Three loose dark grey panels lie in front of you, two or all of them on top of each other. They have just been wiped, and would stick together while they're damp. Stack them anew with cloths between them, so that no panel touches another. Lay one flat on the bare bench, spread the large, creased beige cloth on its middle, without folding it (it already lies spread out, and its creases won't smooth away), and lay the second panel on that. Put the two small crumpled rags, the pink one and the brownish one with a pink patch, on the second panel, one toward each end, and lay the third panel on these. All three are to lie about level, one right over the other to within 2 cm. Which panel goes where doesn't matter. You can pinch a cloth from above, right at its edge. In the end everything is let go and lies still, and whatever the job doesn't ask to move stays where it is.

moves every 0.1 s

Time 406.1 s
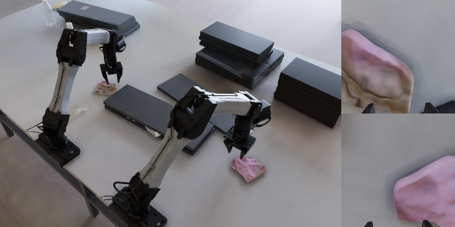C542 R560722434497600498579501438048 L427723552498600495596504529050

R506515503502500497500 L505510505504503498500
R505514503 L505510505504503498500
R504512502 L504509503503502499500
R504511502 L504508503502502499500
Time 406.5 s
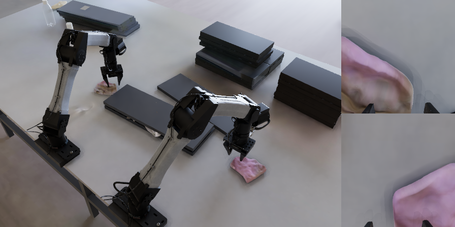C542 R561725434499600499579500438048 L427726553499600497596502528050

R503512501 L504507503
R502514501 L503509502
R501513500 L502509501
R501514500 L502510500
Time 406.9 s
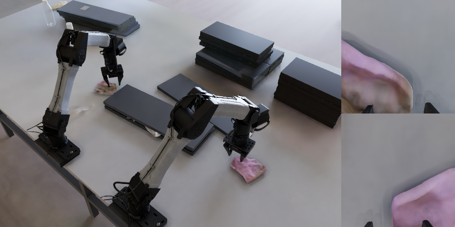C542 R561726435500600500579500438048 L428727553499600498596501528050

R501515500 L502512500
R500514500 L502512500
R499513500 L501512499
R499512499 L501512499
